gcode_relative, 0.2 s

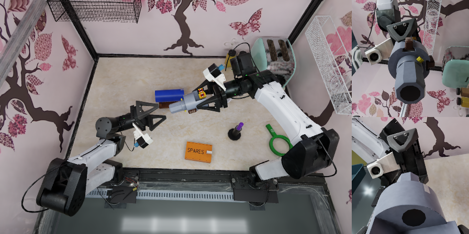R 230 -40 319, -22 95 -23, 95 15 -27, 73. L 193 103 281, 21 -95 21, 3 -21 -98, 89. Camera -130 20 875, 46 3 -89, 3 -100 -2

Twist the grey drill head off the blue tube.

T1 G91 G1 X0.0 Y0.0 Z0.0 A0.0 B0.0 C0.0 S31.8
T2 G91 G1 X0.6 Y-0.4 Z-0.1 A0.0 B0.0 C0.0 S89.7
